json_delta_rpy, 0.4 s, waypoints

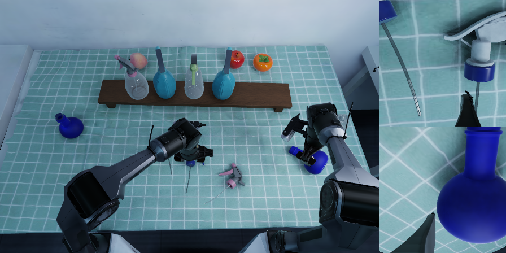R 284 -425 106, -11 -35 -93, 78 -61 14, 99. L 266 -11 89, 2 -3 -100, -9 -100 3, 46. Camera 22 -18 857, 43 1 -90, -1 -100 -2

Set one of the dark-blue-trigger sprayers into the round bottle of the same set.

{"right": {"position": {"x": -11.7, "y": -15.7, "z": -38.8}, "rotation": {"roll": -0.9, "pitch": 8.4, "yaw": -3.0}, "grip": 1.00}, "left": {"position": {"x": 3.4, "y": 0.1, "z": -48.8}, "rotation": {"roll": 1.6, "pitch": 2.1, "yaw": 0.0}, "grip": 0.45}}
